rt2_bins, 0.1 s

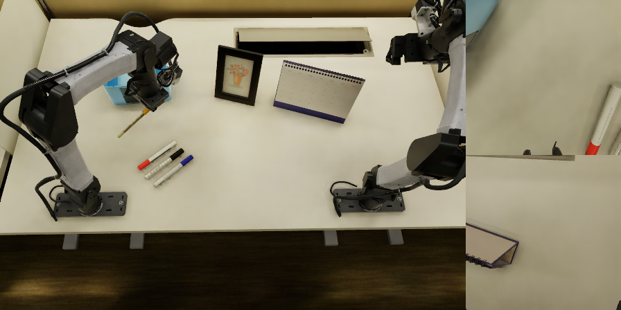R 277 -444 299, 46 -1 -89, 2 -100 2, 92. L 258 226 114, 2 6 -100, -69 -72 -6, 12. Camera -303 12 972, 42 -2 -91, -2 -100 1

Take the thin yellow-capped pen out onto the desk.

0 128 128 128 128 128 128 0 122 124 120 131 135 124 233
